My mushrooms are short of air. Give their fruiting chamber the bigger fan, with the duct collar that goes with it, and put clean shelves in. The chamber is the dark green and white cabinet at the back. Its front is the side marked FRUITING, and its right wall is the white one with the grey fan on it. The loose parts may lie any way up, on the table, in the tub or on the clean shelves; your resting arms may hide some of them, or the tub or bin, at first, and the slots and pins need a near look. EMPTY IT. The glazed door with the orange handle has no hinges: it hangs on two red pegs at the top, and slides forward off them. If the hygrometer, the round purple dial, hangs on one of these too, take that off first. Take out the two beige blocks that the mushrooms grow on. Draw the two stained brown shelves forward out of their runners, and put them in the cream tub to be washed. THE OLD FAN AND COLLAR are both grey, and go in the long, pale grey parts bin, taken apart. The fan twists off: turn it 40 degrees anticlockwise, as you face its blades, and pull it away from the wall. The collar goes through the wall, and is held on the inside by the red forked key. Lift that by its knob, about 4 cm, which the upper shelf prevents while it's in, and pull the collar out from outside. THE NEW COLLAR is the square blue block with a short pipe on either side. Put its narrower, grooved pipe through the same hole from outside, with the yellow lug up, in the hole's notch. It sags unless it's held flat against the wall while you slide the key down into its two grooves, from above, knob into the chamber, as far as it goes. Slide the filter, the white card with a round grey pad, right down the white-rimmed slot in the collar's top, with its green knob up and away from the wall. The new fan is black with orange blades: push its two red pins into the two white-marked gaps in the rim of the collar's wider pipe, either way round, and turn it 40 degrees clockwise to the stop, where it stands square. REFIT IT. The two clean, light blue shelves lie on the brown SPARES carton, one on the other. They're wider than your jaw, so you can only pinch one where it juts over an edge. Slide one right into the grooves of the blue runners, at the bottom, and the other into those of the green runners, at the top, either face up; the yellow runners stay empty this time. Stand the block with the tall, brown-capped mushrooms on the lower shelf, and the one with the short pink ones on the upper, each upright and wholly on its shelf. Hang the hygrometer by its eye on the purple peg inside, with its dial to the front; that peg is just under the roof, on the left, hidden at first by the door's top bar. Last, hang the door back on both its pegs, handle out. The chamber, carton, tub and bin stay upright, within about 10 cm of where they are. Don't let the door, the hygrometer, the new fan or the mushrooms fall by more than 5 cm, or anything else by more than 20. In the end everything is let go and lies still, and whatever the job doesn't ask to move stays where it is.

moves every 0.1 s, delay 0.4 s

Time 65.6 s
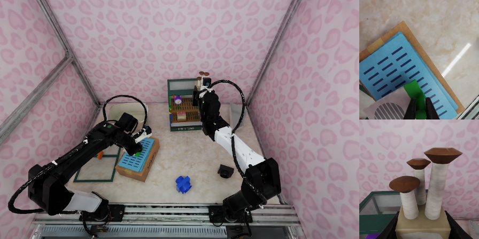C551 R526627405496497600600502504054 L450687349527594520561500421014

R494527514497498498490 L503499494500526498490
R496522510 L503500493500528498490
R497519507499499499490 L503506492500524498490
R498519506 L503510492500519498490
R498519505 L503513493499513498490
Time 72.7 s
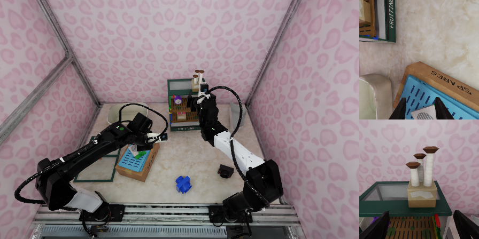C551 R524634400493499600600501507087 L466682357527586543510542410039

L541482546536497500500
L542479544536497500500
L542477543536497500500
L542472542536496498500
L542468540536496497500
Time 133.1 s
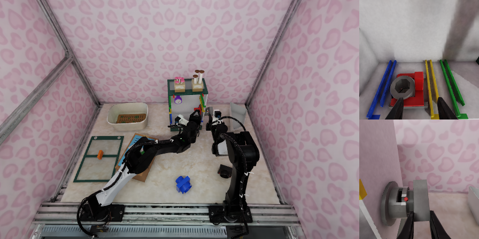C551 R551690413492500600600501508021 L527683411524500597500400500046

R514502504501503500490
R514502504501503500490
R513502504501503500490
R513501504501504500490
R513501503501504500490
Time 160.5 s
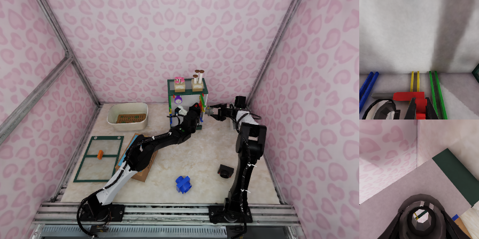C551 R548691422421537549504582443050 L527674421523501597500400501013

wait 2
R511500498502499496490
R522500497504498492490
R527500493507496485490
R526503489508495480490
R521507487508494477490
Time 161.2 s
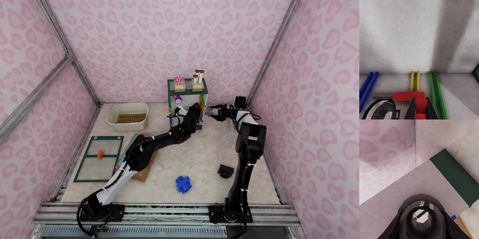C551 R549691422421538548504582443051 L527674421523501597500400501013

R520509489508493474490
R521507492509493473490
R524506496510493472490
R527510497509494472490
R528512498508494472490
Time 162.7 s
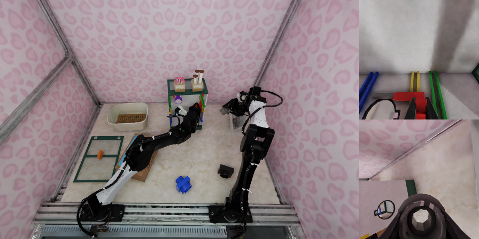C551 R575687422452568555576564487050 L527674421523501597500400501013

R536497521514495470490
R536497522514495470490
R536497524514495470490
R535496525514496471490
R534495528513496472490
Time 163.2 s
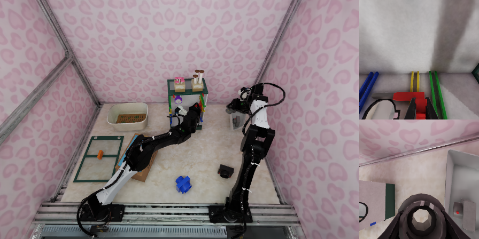C551 R585687425468573560592539502050 L527674421523501597500400501013

R532493528512497475490
R529493526511498478490
R522495518508500484490
R518499514506502487490
R516501513506502490490
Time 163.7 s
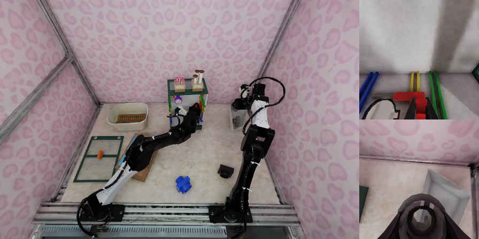C551 R594686432483571568598509516051 L527674421523501597500400501013

R515503513506503491490
R514506512505503492490
R514510510504503492490
R513513509502503493490
R513515509502503493490
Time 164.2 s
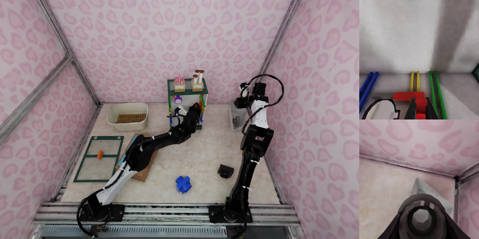C551 R599686437489568572598494521051 L527674421523501597500400501013

R512512508502504494490
R512507506502505495490
R511505505502505496490
R510504504501505497490
R509505504501505497490
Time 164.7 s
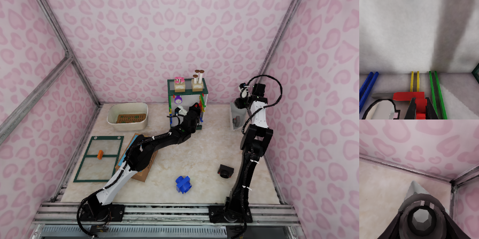C551 R600688440491566574597488523051 L527674421523501597500400501013

R509505503501505497490
R508505503500504498490
R505502501500503499490
R503498502
R502495502
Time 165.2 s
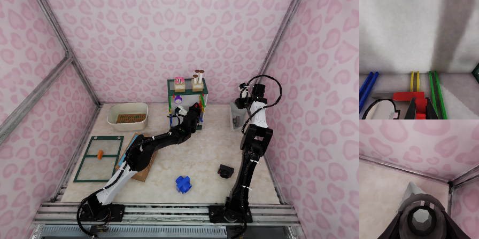C551 R602689440493566575596485522051 L527674421523501597500400501013

R500496501
R500497500
R499497500
R499497500
R499497500
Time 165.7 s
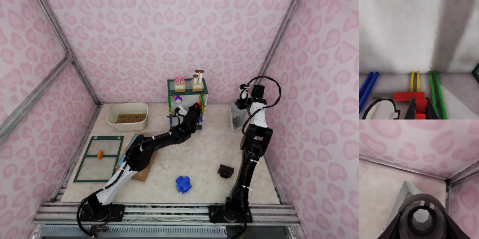C551 R603691441497566575597483519051 L527674421523501597500400501013

R500497500
R500497500
R499497500
R499497500
R499497500
R499497500
R499498500
R499498500
R499498500
R499498500
R500498500
R499496501502499499490
R499494501504499499490
R498509502503499499490
R497524501500499500490
R496526501499499501490
R496522503
R497524503
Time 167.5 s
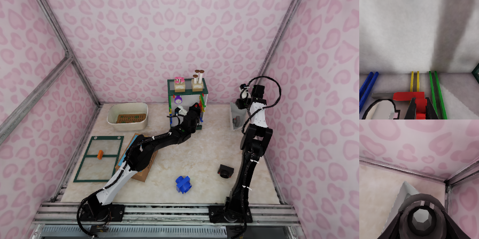C551 R604691441497565576597483519051 L527674421523501597500400501013

R496525501
R496525501
R496524502
R496527501
R495530500
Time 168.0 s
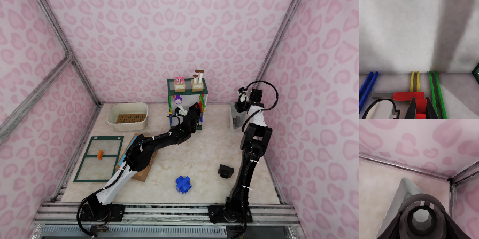C551 R604698442497565576597483519051 L527674421523501597500400501013

R495531499497499501490
R495531499497499501490
R495528498497499501490
R496528498496499501490
R496529498496499502490
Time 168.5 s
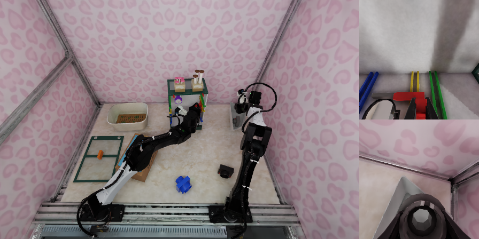C551 R604701442497563577597482518051 L527674421523501597500400501013

R496527498496499502490
R495525498496499502490
R495523498497499501490
R495521498497499501514
R495521497497499501508
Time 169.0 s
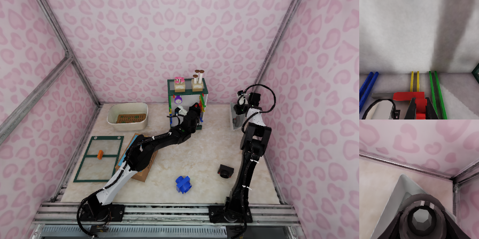C551 R604704443497563577597482518051 L527674421523501597500400501013

R495521497496499502507
R496521496496500502500
R497517496496500501500
R498512497
R499504499
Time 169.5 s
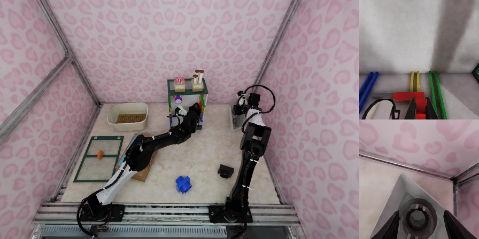C551 R604705443497563578597482518059 L527674421523501597500400501013

hold
hold
hold
hold
R501479496501500500500
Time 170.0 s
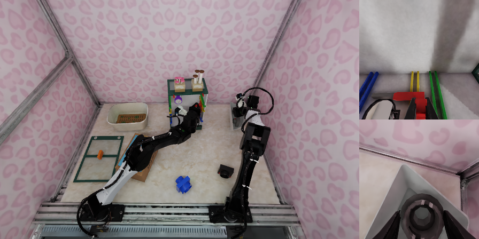C551 R603710442496565576597483519058 L527674421523501597500400501013

R502459493503500500500
R500446484
R498432476503500500500
R489428470505498499500
R483435467506497499500
R480453468505497499500
R477470469504497500500
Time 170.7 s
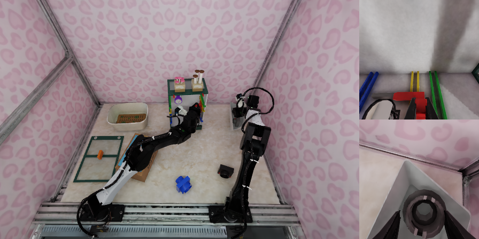C551 R603708439496568574597485520058 L527674421523501597500400501013

R474480470504496499500
R470482468505496499500
R479476481507497499500
R481471482508498498500
R481471481509498499500
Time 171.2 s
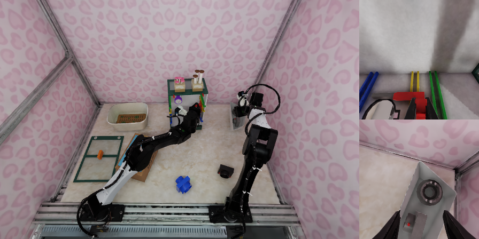C551 R597695426495567574597485521058 L527674421523501597500400501013

R474477471507498499500
R480477480507498499500
R481476481508498499504
R482478478507498499500
R477483469506498500500
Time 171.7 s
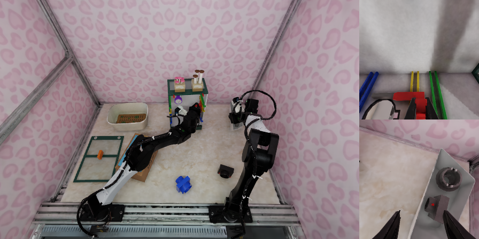C551 R586696414491569572596487525058 L527674421523501597500400501013

R482481479506498499500
R482480480507498499500
R481482478506499500500
R476487468505498500500
R482485478505499500500
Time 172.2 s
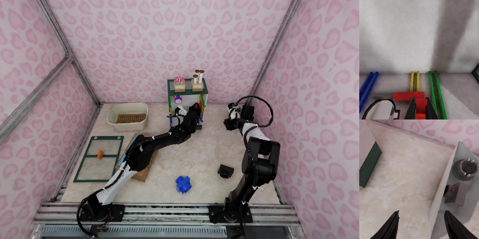C551 R577695403487568572595488528062 L527674421523501597500400501013

R484485478505499499505
R484488476504499500505
R479493467503499500500
R483491474503499500500
R483490475503499500500
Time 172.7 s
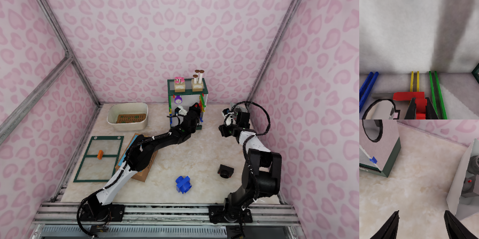C551 R567694392483567572594489532063 L527674421523501597500400501013

R483492472503499500500
R478496464502498500500
R485495473
R485495474501500500505
R484498471500500501505
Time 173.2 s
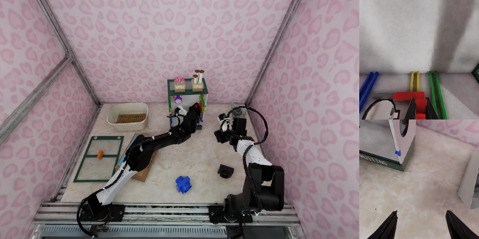C551 R559694382480566572593490535066 L527674421523501597500400501013

R479502462499499501500
R486500471
R487499472500500500500
R486501470499500500500
R481504462498499501500
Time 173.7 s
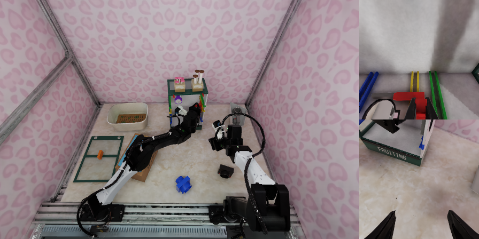C551 R549693370476565572591490540071 L527674421523501597500400501013

R488502472
R489503472499501501506
R488504470498501500506
R482505462498499500500
R490502473
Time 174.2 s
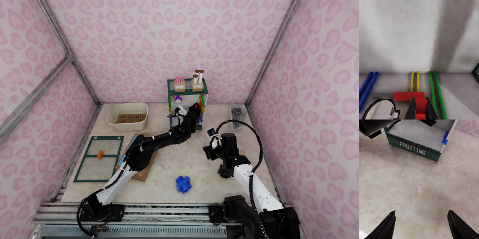C551 R540693358470564571589492545071 L527674421523501597500400501013

R492505473498503500500
R491507471498503500500
R486507464498501500500
R494503475499503500500
R497503477499505500506
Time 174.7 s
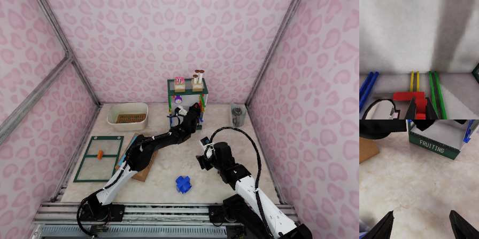C551 R531692346465564569586493550076 L527674421523501597500400501013

R495505475499505500506
R488506466499502500500
R496504478499504500500
R499503482500507500500
R497502481500507500500
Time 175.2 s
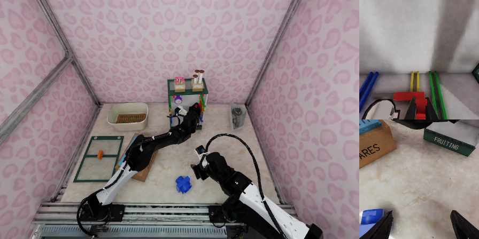C551 R522693334459564566583496555081 L527674421523501597500400501013

R487501472501503500500
R494499484501506500500
R498499486502506502505
R499496486503506504505
R495496480503502505500
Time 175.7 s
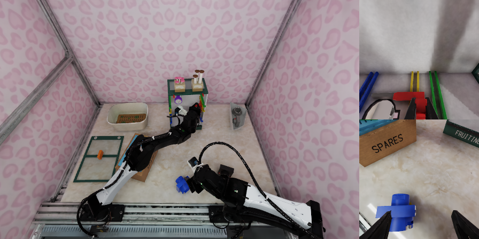C551 R514695319454566560578498562082 L527674421523501597500400501013

R498499486503503504500
R502504499503506503500
R504507508504507502500
R504511511504506501500
R502509510504505502500
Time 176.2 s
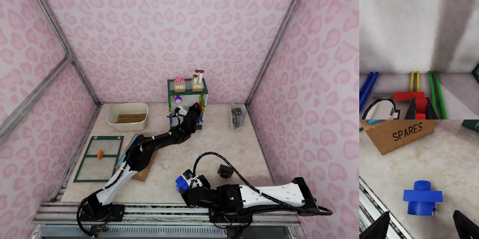C551 R509698307450567555574499567087 L527674421523501597500400501013

R500506510504504503500
R499504509504504503500
R499504510504504503500
R499504509504503502500
R500503509504503502500
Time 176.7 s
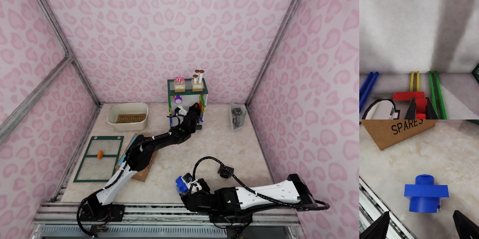C551 R509703306452567556575499566087 L527674421523501597500400501013

R500499508504502502500
R500497507503502502500
R501497507503502501500
R501497506503502501500
R501498505503502501500
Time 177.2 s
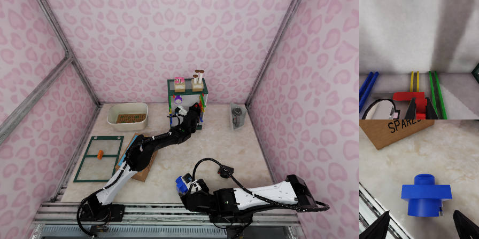C551 R509706307452566557577500564087 L527674421523501597500400501013

R501498505503502501500
R502498504503502500500
R501498503
R501498502
hold
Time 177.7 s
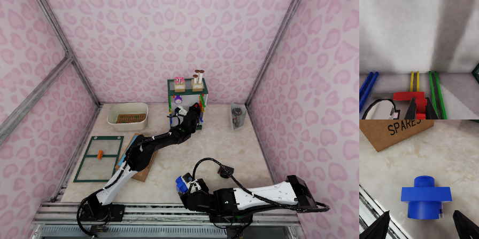C551 R508706308451565558577501564087 L527674421523501597500400501013

hold
hold
hold
R499509501
R498516503500500501500
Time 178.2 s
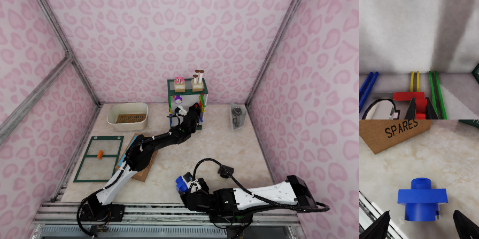C551 R509705309452564561578499562087 L527674421523501597500400501013

R498518503
R497516502
R493511501499498503500
R493511500499498503500
R494511499498498503500
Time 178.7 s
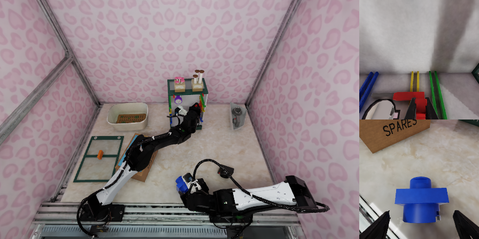C551 R509708310453564561579498562087 L527674421523501597500400501013

R493510498498497503500
R494506498498497503500
R494507498498497502500
R494508497498497502500
R495508497497498501500
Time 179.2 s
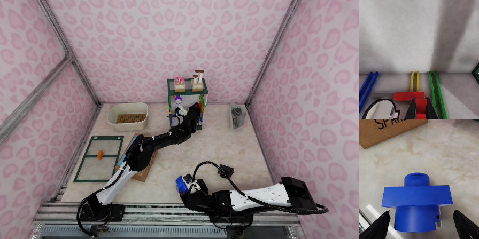C551 R509713311453562563579498561087 L527674421523501597500400501013

R496506496497498501500
R495502497497498501500
R496502497497498501500
R497502496498498501500
R497502496498498501500
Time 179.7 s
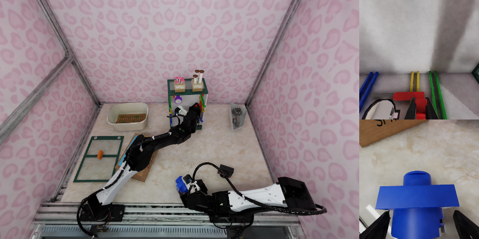C551 R509716312453562563579498561087 L527674421523501597500400501013

R497502496498498501500
R499502498
R499502498
R500502499
hold
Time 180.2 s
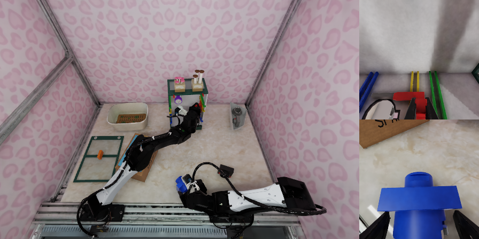C551 R508716312452562562579500562087 L527674421523501597500400501013

hold
hold
hold
R501500500500500499460
R501500500500500499460
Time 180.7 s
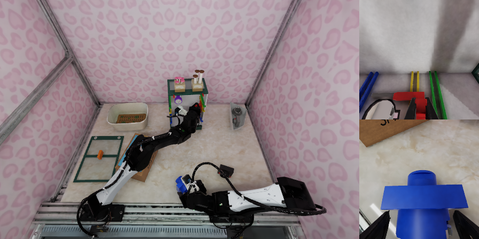C551 R507716311450563560578501563087 L527674421523501597500400501013

R501500500500500499460
R501500500500500500460
R501500500500500500460
R501500500500500500460
R500490500
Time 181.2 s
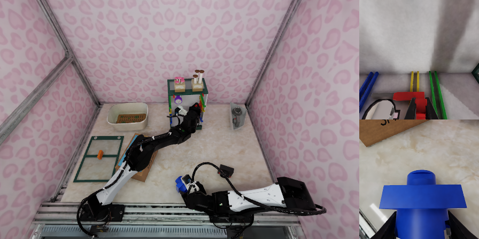C551 R507716311450563560578501563062 L527674421523501597500400501013

R500480500500500500490
R501474500
R499469501500500500490
R497474501
R497483501
R497489501
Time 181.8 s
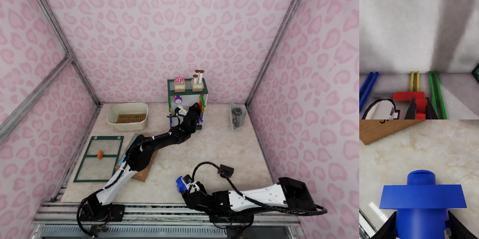C551 R508715311452564560578500563062 L527674421523501597500400501013

R496489501
R493487502501501504490
R493486502501501505490
R493487502501501504490
R495490502501501504490
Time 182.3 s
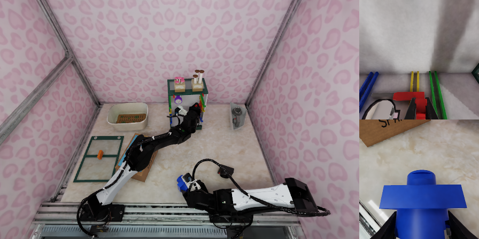C551 R509711311453566559577498563062 L527674421523501597500400501013

R497494501
R499497501
R499498502
R499498502
R499498502
